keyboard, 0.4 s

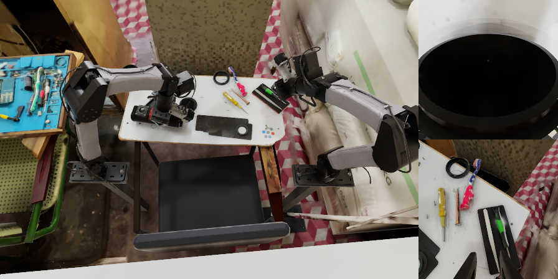R 232 780 582, -35 75 56, 85 0 53, 28. L -202 869 509, -25 97 2, -20 -3 -98, 64. Camera 908, -2 90 43, 100 2 0

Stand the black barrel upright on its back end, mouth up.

R> x1 L> d11 r75 w1 k3 l14 x40
